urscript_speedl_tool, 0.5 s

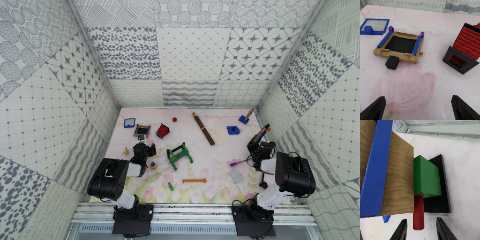R 480 863 471, 20 54 82, 50 66 -56, 37. L -221 852 465, -6 51 86, 99 -5 10, 87. Camera 906, 0 78 62, 100 0 0

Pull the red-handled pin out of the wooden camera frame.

speedl(in_tool([-0.001, 0.002, 0.004, 0.00, 0.00, 0.00]), a=5) # right
rq_move(151) # right
speedl(in_tool([0.000, 0.000, 0.000, 0.00, 0.00, 0.00]), a=5) # left
rq_move(0) # left
